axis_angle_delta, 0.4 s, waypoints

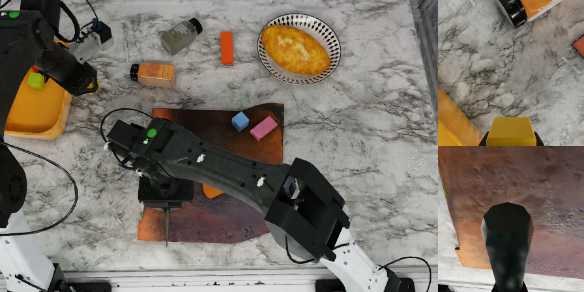R 181 93 57, -24 7 -97, 0 -100 -7, 12. L 434 263 118, 17 -20 -96, -66 -75 4, 29. Camera 4 3 863, 36 -2 -93, -1 -100 2

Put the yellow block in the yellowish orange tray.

right position: -1.2 -1.6 -3.6; rotation: -0.79 0.61 0.01 5.9; gripper: 0.0
left position: 3.4 15.0 -0.6; rotation: 0.07 -0.10 0.99 34.4; gripper: 0.0
